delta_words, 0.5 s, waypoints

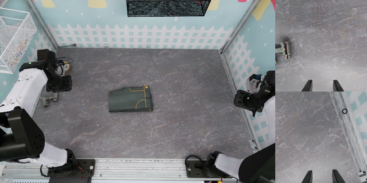R 470 627 305, 14 92 38, 94 0 -35, 32. L -339 652 387, -3 96 28, 99 -1 14, 31. Camera 781, 1 87 50, 100 -1 0

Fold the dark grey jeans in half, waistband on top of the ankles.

R right 0 close 1 L left 9 up 11 away 2 tipaway 3 tipleft 1 open 1
